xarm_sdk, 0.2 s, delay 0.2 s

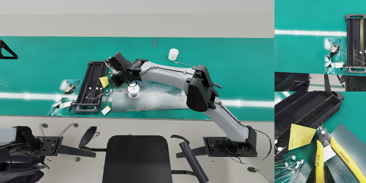R 354 101 70, 43 48 -76, 73 -68 -1, 16. L 274 493 310, 45 -1 -89, -1 -100 0, 95. Camera -67 -29 597, 53 1 -85, 1 -100 -1
right.set_servo_cartesian([354.1, 100.9, 70.5, -179.1, -40.2, 46.3])
right.set_gripper_position(143)
left.set_servo_cartesian([273.6, 492.6, 309.8, 179.8, -26.9, -0.5])
left.set_gripper_position(849)

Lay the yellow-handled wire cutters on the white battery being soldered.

right.set_servo_cartesian([356.1, 98.0, 25.7, -180.4, -37.5, 46.1])
right.set_gripper_position(3)
left.set_gripper_position(850)
